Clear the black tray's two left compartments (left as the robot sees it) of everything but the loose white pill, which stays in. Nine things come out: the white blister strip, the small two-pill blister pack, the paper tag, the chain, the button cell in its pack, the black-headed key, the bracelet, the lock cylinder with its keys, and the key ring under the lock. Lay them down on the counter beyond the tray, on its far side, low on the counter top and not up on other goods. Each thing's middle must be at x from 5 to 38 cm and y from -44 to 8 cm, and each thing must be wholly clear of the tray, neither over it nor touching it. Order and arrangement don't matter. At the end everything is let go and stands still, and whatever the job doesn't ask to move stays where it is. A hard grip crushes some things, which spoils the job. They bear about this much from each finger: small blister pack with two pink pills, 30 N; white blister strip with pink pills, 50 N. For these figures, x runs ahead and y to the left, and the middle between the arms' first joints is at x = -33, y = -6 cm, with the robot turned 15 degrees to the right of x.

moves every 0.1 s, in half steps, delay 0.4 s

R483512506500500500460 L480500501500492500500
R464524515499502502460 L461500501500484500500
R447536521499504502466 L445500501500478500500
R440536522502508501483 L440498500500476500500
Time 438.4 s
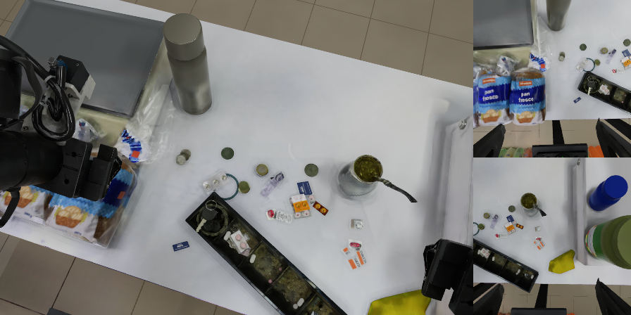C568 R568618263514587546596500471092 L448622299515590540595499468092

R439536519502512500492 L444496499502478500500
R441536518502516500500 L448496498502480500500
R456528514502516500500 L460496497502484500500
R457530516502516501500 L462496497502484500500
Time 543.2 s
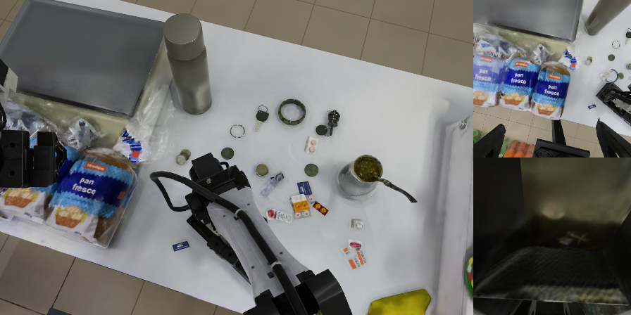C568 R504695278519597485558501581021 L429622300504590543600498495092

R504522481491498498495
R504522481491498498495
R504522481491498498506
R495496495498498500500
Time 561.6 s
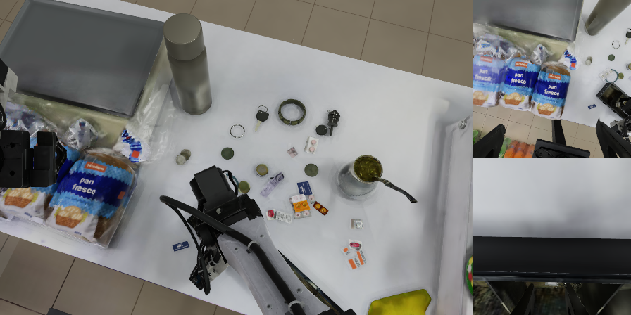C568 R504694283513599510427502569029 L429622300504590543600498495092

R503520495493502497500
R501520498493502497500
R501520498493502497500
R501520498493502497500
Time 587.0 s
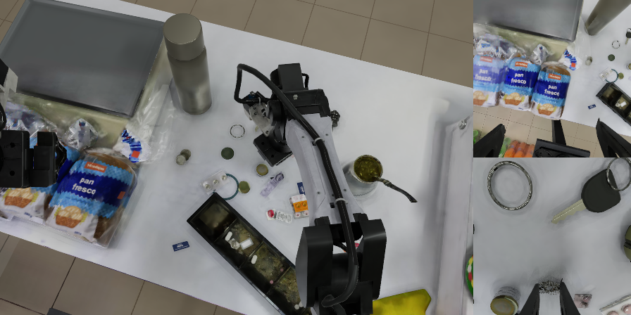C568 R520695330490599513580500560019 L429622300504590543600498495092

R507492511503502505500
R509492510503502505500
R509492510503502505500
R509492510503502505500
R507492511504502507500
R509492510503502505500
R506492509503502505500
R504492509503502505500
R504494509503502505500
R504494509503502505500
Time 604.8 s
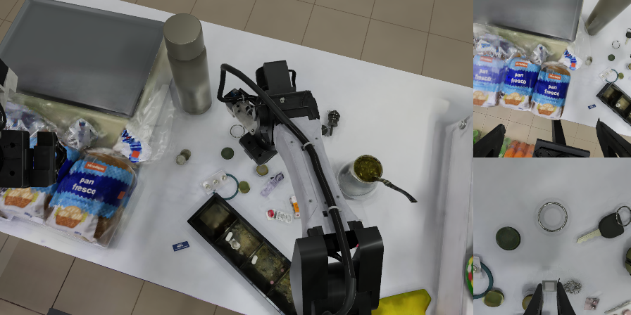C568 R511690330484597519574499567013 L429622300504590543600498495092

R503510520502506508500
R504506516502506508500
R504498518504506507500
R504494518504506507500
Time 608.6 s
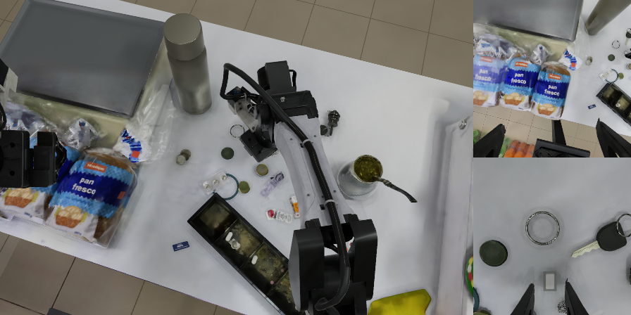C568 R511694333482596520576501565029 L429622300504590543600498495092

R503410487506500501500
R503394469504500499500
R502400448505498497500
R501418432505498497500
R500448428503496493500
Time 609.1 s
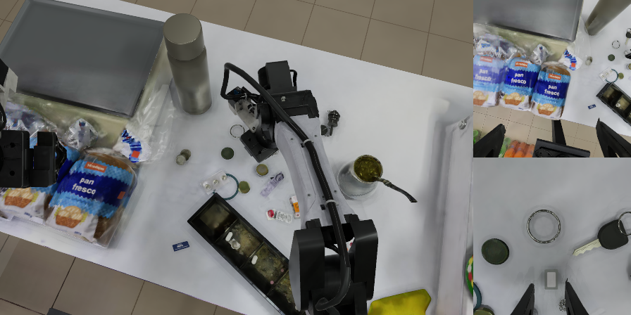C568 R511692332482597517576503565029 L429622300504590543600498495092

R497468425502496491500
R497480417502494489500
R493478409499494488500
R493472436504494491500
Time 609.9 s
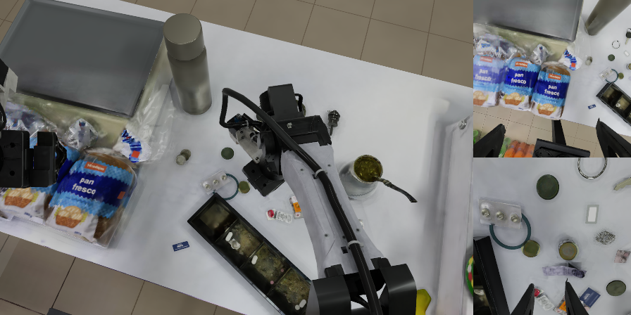C568 R512682309485598512575504567029 L429622300504590543600498495092

R484480440506496488500
R477484438504496489500
R473488430501496487500
R479486443504496489500
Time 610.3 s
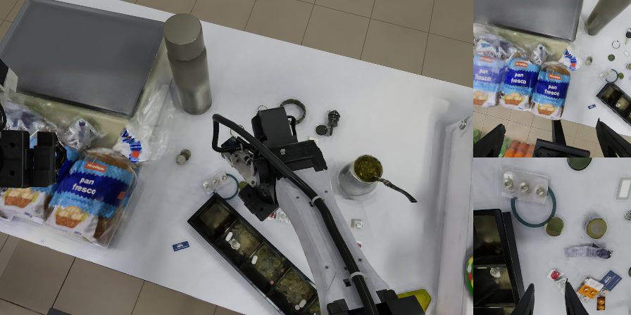C568 R510682297488599510573502568029 L429622300504590543600498495092

R479490464504498489500
R477494479504498489500
R476498485502498489500
R478500487500500490500
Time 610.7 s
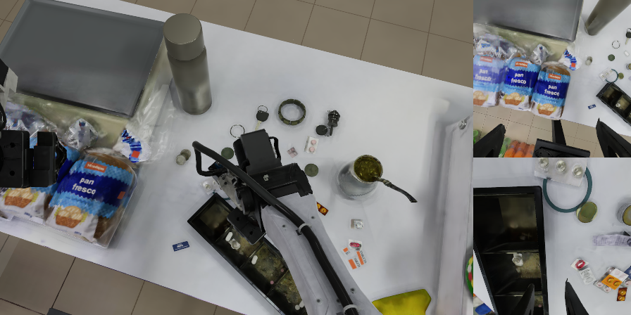C568 R506682288491599507571501571029 L429622300504590543600498495092

R483500490500500492500
R485502495500500492500
R485500497500498492500
R483500498500498492500
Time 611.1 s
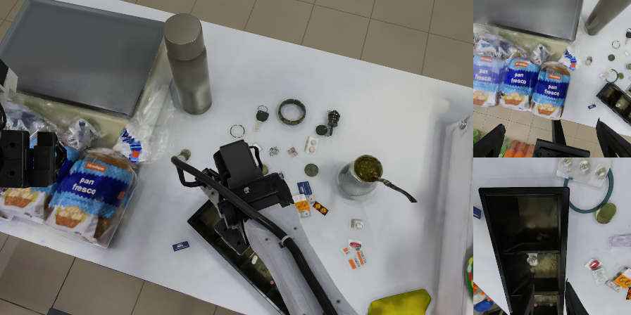C568 R501682285494600507570499571029 L429622300504590543600498495092

R483500498500498492500
R487498499502498491500
R494496501503498493500
R499494502504498493500
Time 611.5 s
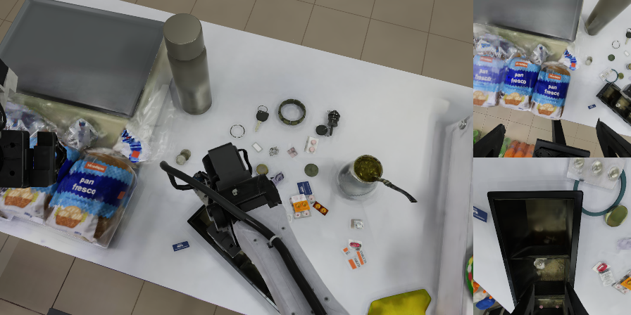C568 R499684284495600505570500571029 L429622300504590543600498495092

R499494502505498495500
R500494502503498495500
R500494498503498495500
R500494498503498495500
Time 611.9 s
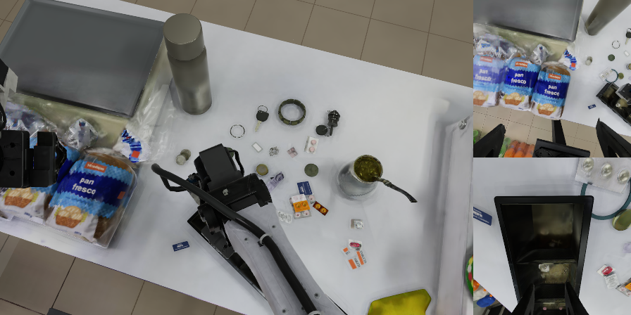C568 R498684284496600505570499572029 L429622300504590543600498495092

R500494498503498495500
R500494498503498493500
R500494498503498493500
R500494500503498495500
R498494500
R498494499
R500494498
R500494498
R498494499
R498494499
R500494498
R498494499
R498494499
R500494498
R500494498
R498494499
R500494498
R500494498
R499508496499498494500
R501522494494498491500
R504540489489498490500
R504544489489498488500
R502532489491498490500
R502526489494498491500
R502520491496496493500
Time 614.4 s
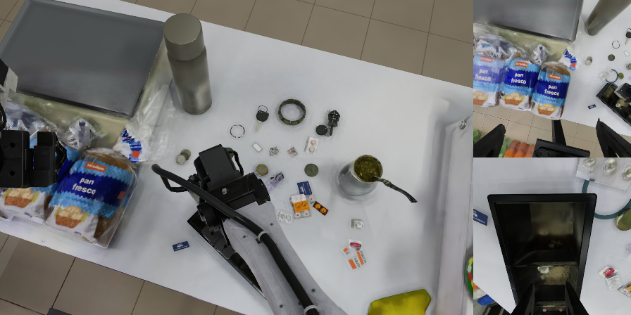C568 R499688283498600501570500571029 L429622300504590543600498495092

R502520491496496493500
R504520489496496491500
R504520489494496491500
R504518489496496493500
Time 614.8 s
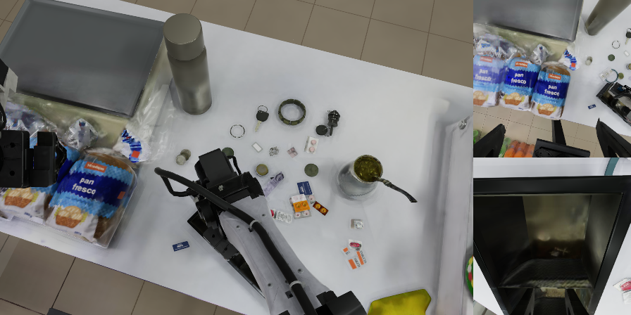C568 R499693282501600495570503571029 L429622300504590543600498495092

R504522489494496491500
R505526485492496492500
R503526485494496491500
R504524483494496491500
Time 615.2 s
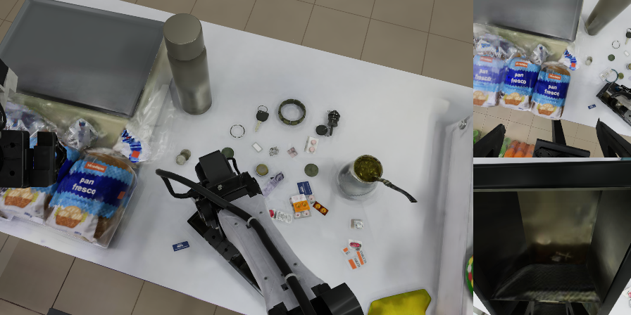C568 R499695281502600494570503571029 L429622300504590543600498495092

R504524483494496491500
R504524483494496491500
R502524483492496494500
R502524483492496494500
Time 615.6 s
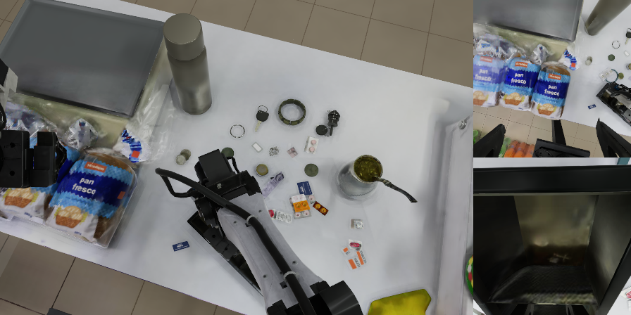C568 R500695282502600494570503571029 L429622300504590543600498495092

R502524483492496494500
R504524483494496491500
R504524483494496491500
R504524483492496492495
R504524481492496494495
R502524481494496493492
R504522481494496493492
R503522479492496494492
R501522479492496494492
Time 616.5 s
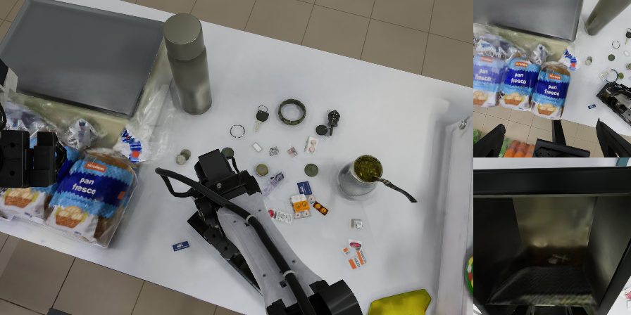C568 R500695282503600494570502571024 L429622300504590543600498495092

R499522478493496496493
R499522478491496496500
R498522476491496496500
R497522478491496496500
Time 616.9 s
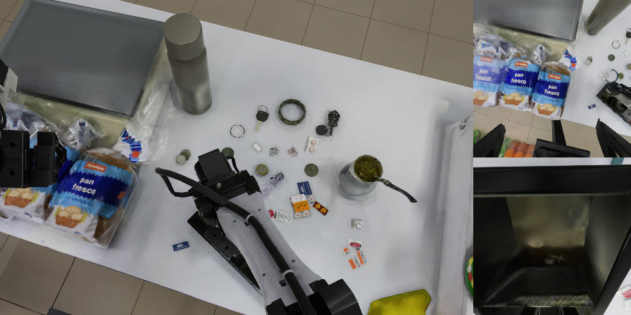C568 R500695283505600495570501571013 L429622300504590543600498495092

R499522478491496496500
R499522478491496496500
R497522478491496498500
R497522478491496496500
R498522476491496496500
R497522478491496496500
R497522478491496496500
R497522478491496496500
R497522478491496498500
R496496493500496500500
R497472507507496503500
R492452510512496506500
R487432513518496508500
R481414517525496511500
R481406517527496512500
R486418511523496511500
R489434507516496508500
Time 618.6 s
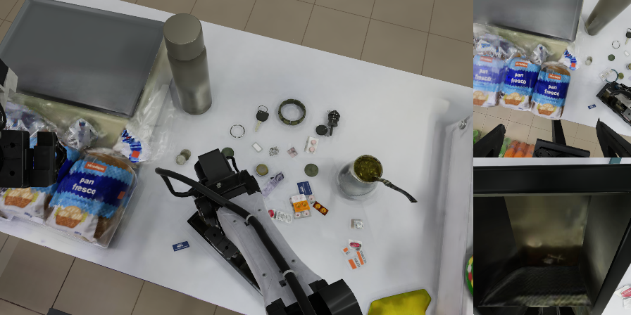C568 R500694283504600496570500571012 L429622300504590543600498495092

R496440499512496506500
R501438494510498506500
R521444503512498509500
R538456514513498511500
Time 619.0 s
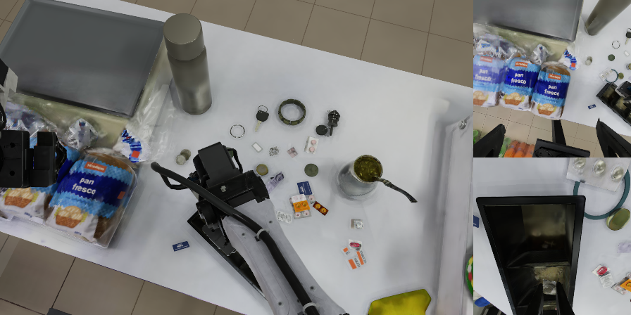C568 R499684286499600506570496571012 L429622300504590543600498495092

R556472530511498510500
R561490541509496510500
R538496559509492510500
R515498573507492511500
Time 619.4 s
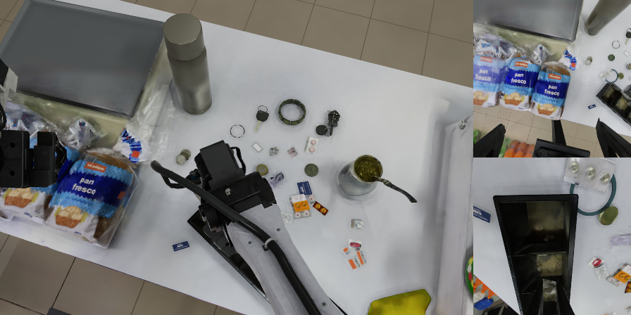C568 R501678286496600509571496570012 L429622300504590543600498495092

R497500573507490511500
R488500573507492511500
R485498577509494510500
R485496575506496509500
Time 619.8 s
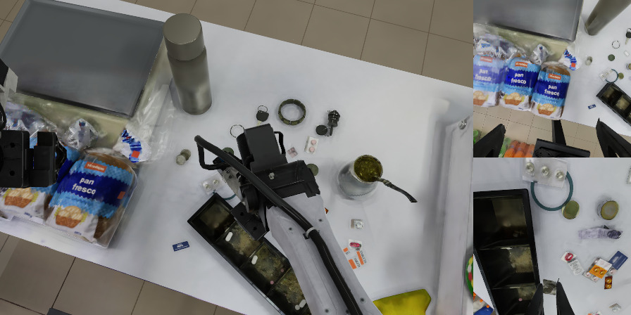C568 R510678297491599513573498568012 L429622300504590543600498495092

R484502574504496509500
R483504578506496509500
R484506574506496509500
R485516567506496507500
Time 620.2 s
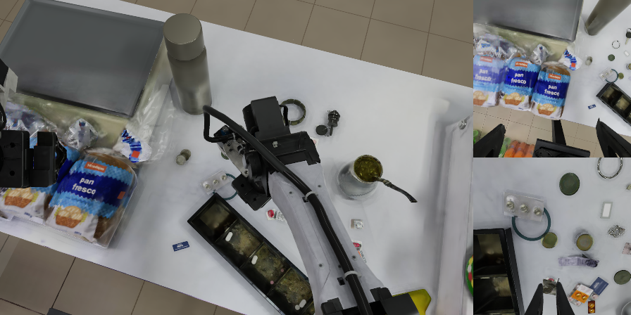C568 R508680310486598516573499568012 L429622300504590543600498495092

R486524565506496507500
R487528559503496505500
R492520537
R495520522
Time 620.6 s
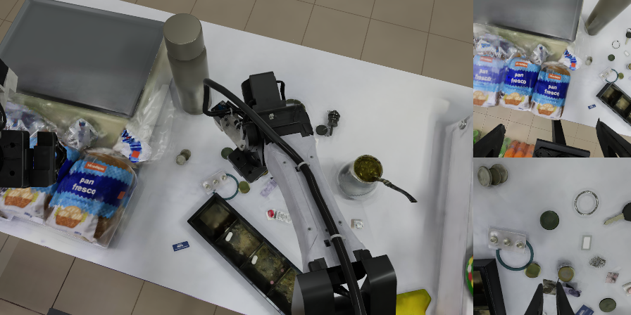C568 R505682321482597519573500568012 L429622300504590543600498495092

R497520515
R499522513
R499524513
R499520513
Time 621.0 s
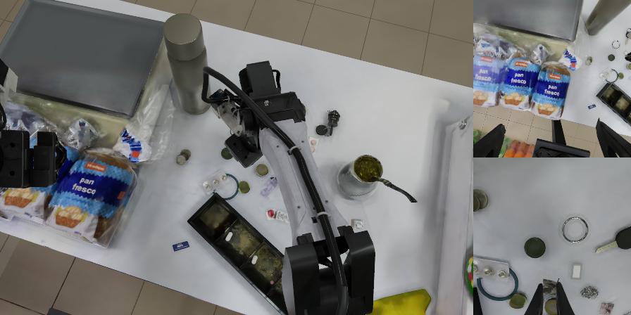C568 R503687328480596519573501568012 L429622300504590543600498495092

R498520511
R498518511
R498516511500498500500
R499512513
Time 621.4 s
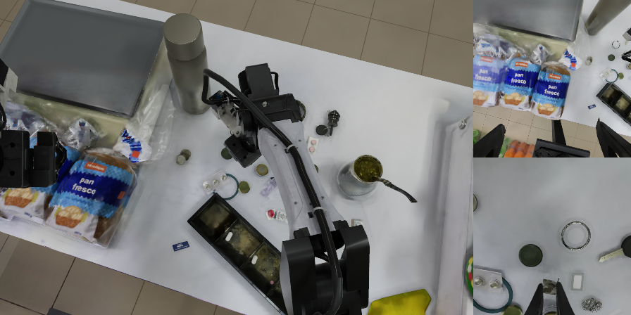C568 R503691330480596519573502568012 L429622300504590543600498495092

R498508511
R499504504
hold
hold
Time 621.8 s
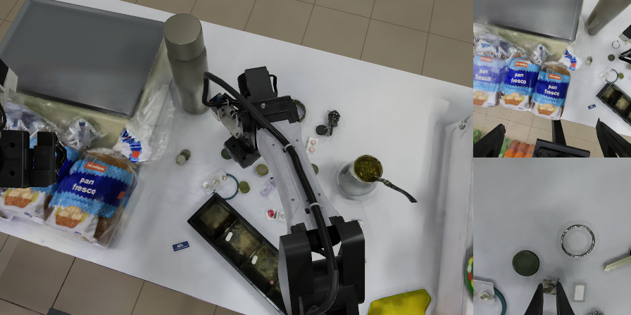C568 R503695331480596519573502568012 L429622300504590543600498495092

hold
R500500502502496500514
R500500502502496500514
R500500502500498500508
hold
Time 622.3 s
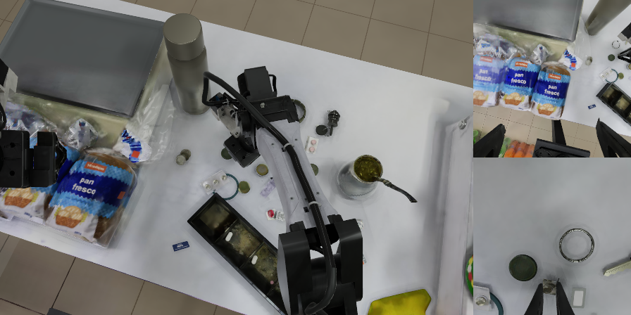C568 R503695331480596519573502568014 L429622300504590543600498495092

hold
hold
hold
hold
